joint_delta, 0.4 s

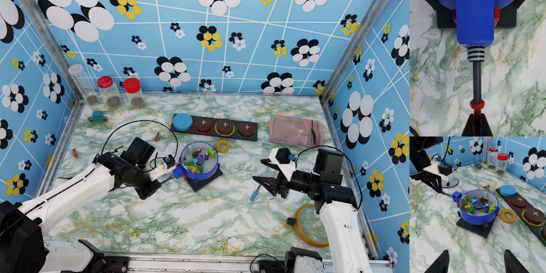R joints -10 56 41 -34 -64 -47, 247 -196 214, 44 83 -34, 88 -47 0, 58. L joints -30 79 53 -46 7 23, 241 139 92, 19 -26 -95, -81 -59 0, 7. Camera -93 -31 884, 56 1 -83, 2 -100 1

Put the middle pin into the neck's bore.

R500500500500500500499 L491518513508497489493
